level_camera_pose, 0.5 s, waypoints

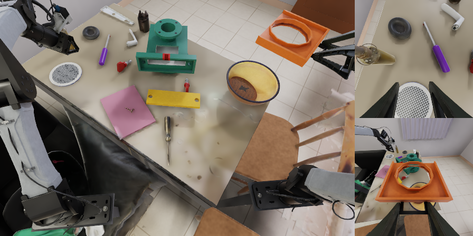R 343 283 329, -66 47 59, 66 -2 75, 52. L -401 523 580, 19 84 51, 93 1 -36, 59. Camera 605, 4 89 46, 100 -4 0
R586571332434547559566498575052 L400631395519584551593501464059

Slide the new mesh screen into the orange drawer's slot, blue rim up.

R586571332434547559566498575012 L397635395518584551594500466060
